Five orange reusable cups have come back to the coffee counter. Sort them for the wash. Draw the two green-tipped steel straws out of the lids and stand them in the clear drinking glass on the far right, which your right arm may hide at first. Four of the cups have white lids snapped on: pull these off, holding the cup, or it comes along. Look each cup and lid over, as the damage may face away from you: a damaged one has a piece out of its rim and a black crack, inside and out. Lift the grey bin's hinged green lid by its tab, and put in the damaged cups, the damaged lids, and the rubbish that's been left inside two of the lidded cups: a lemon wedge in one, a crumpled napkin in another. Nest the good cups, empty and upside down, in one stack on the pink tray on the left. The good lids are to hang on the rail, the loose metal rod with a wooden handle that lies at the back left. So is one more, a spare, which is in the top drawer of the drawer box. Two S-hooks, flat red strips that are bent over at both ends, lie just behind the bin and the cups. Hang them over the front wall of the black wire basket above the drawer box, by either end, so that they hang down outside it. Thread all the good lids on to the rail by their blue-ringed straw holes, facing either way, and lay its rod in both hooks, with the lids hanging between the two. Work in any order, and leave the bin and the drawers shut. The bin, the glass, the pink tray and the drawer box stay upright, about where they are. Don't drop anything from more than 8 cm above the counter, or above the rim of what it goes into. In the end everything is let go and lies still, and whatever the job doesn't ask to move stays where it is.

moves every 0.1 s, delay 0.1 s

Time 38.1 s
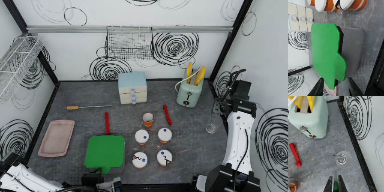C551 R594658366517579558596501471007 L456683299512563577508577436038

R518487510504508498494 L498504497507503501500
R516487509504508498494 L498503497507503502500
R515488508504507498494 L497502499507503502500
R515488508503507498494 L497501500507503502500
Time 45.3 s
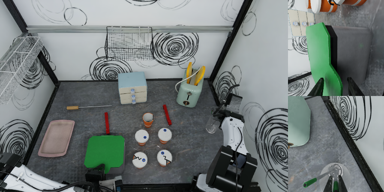C551 R604683372527576559590501457007 L456691306516556581501582443038

R495507496499499500540 L499487502497502498488
R494498493499499500540 L499476503494504497493
R493489489499499501540 L500469504491506496500
R489477486499498501539 L502463506489508496500
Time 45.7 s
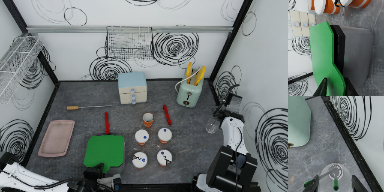C551 R604683372527576559591500457060 L456687307520558579504580440027

R486465484499498501520 L502462507489510496500
R475467487499497500500 L503464508488511498500
R464477488498495501500 L505467509488513498500
R453493488496494502500 L508471508488513498500
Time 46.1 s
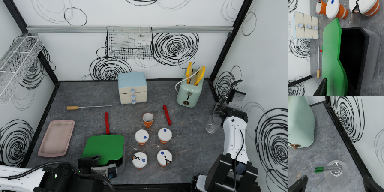C551 R600672371527574561591500459089 L454675312526563573508574433027

R452499489495494502500 L511475506489514496500
R455500490496496502500 L515478504489515495500
R457499490497496501500 L517479504490514493500
R458499491498497501500 L518479504491514492500
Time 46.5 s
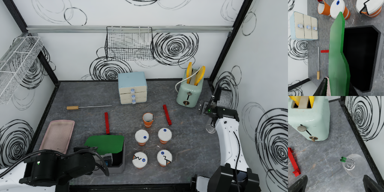C551 R585670370520576562595501468089 L452668317530569565507567426027

R458498491498497500500 L519478504492514491500
R469499491 L519480502494513491500
R471500491498499500500 L520479503494512490500
R469500492499499500500 L520478505494512489500
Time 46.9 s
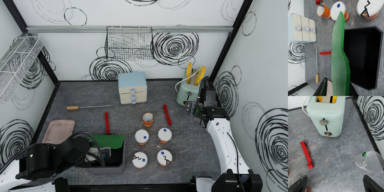C551 R571670370516576563597501474089 L451665321534573559505561421027

R461500493499497500500 L520475510494511488500
R469499494 L520477507496511488500
R472502494499499499500 L520478508496512488500
R471506495499499499500 L520477510496512488500
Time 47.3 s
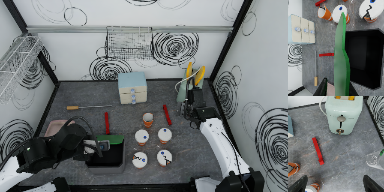C551 R558670370511576564598502480089 L451662325538576554505556417027

R464511496498497499500 L520474515495511487500
R472511497498498499500 L520476511497511488500
R474513498498499499500 L520478510497512488500
R471513499499499499500 L519480511496513487500
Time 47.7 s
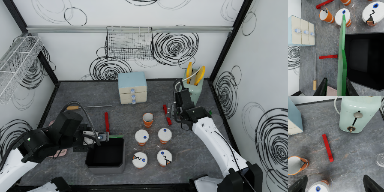C551 R547672369508577563599502485089 L451659330542577548506550414027

R463515500500497499500 L518477516496512486500
R472513500 L518479512497511487500
R474514501501499499500 L518481511497512488500
R473516501501499499500 L518482511496512487500
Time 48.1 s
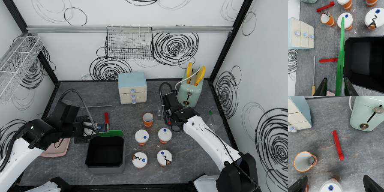C551 R535676369505578563600502490089 L452657337547578542506545411027

R465521501501497498500 L516481517495511486500
R473519500 L516482512497510488500
R475518500501498499500 L517484513496510487500
R476517500501499499500 L516484513496510487500
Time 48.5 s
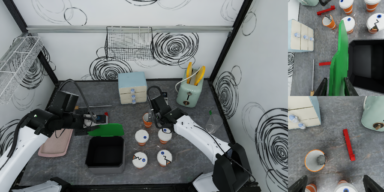C551 R524681370502577563600502495089 L452656343552577536506539408027

R474519500500498499500 L515485516496510486500
R479518499 L515486512497509487500
R485513500500499498500 L515486509497509488500
R487508501 L515486508498509488500
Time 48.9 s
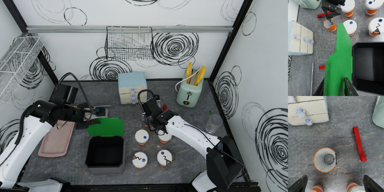C551 R515686370500578563600502499089 L452656348557576531506533406027

R488506501502499499500 L514486509498508488500
R489505501 L514488507498507489500
R492504501 L514488505498507489500
R494504500501500498500 L514487503499507490500
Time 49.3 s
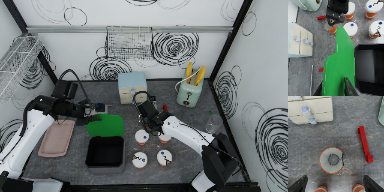C551 R511688370498577563600502500089 L453656352560575527506530405027

R495504500 L513487504499507490500
R494504500501499498500 L513487504499506490500
R494504500 L512488506499506490500
R496504500 L512488504499506490500
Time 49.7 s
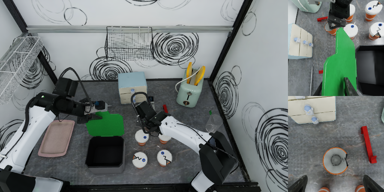C551 R509689370498577564600502501089 L453656354562574525505528404027

R498503500 L512488501500506491500
L513487499500506491500
L513487498500505492500
L512487498500505492500
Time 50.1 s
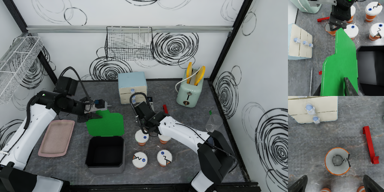C551 R508690370497577564600502502089 L453656355563574524505527404027

L512488498500505492500
L512488498500505492500
L512488498500505492500
L512488499501505492500
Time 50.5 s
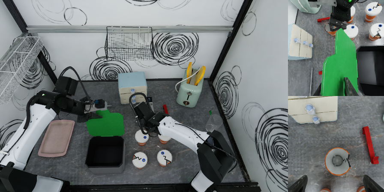C551 R508690370498577564600501501089 L453656355563574524505527404027

L512488499501505492500
L512488499501505492500
L512488499501505492500
L512488499501505492500
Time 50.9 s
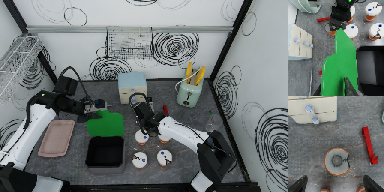C551 R508690370499576564600501501089 L453656355563574524505527404027

L511489499501504493500
L509492499500504494500
L507494499500503496500
L506496500500502497500
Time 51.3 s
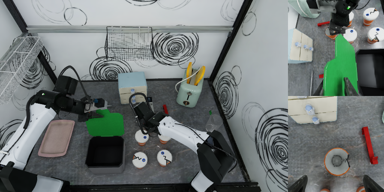C551 R508690370499576564600501501089 L455654355567571522504527404027

L504497499500502497500
L504497499500501497500
L504497499
L504497499
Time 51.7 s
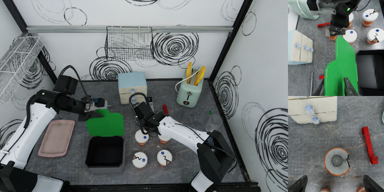C551 R508690370499576564600501501089 L455654355568570522503527404027

L504498499
L504498499
L504498499
L503498499
L503498499
L503498499
L503499499
L502499499
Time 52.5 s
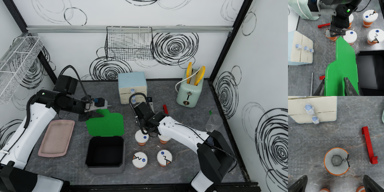C551 R508690370499577564600500501089 L455653355568570522503527404027

L502499499
L502499499
L502499499
L502499499
L502499499
L502499499
L502499499
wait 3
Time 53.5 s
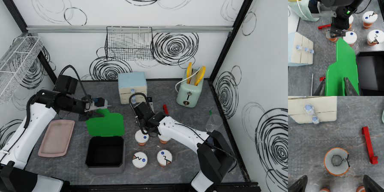C551 R508690370499577564600500501089 L456653355569569522503528404027

hold
R501499501499495500500 L493494497500500500523
R502498502499490500500 L487488495500500500523
R503497503500482500500 L477481492500500501513
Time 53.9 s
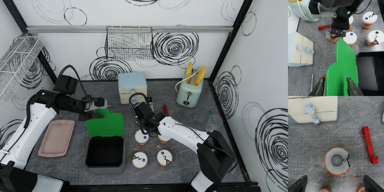C551 R508690370498577564600500503089 L455653355569569522504527404042

R505495504501477501500 L471475490500500501500
R505491504502473502500 L464484487498497501500
R500486505503470503500 L461496485495494500500
R497487505504470503500 L458508483493491500500
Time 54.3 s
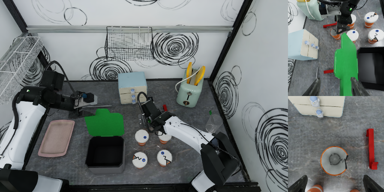C551 R511691371488579559598499521089 L446645355568568527509529405049

R496490503504471502500 L458509482494490500500
R496492501504474502500 L461510481495491500500
R496491501504475502500 L464514479494491500500
R496490501504476503500 L466519477492490499500
